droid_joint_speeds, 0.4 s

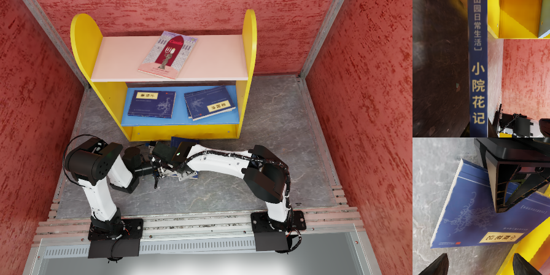R joints 65 109 83 -51 18 -46, 219 41 90, 36 6 -93, 88 32 36, 62. L joints -18 113 15 71 52 -66, 254 85 38, 29 -92 -28, 3 -28 96, 10. Camera -125 -50 919, 49 0 -87, -4 -100 -2

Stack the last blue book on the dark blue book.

[0.02, -0.56, -0.50, -0.05, 0.01, 0.02, 0.34, -0.02, -0.99, -0.09, -1.06, -0.09, 0.18, 0.99]
